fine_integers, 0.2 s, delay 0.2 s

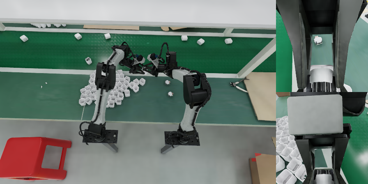R 424 -18 137, 23 92 -31, 96 -26 -6, 26. L 425 -9 103, -24 -89 -38, -97 25 2, 34. Camera -177 23 940, 46 0 -89, 2 -100 1
42439,-1814,13702,-16687,-12221,-11556,2647,42479,-928,10301,12705,-16215,8232,3424

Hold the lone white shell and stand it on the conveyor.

42406,-1855,13700,-16729,-12213,-11551,1852,42488,-930,10300,12702,-16222,8242,2378
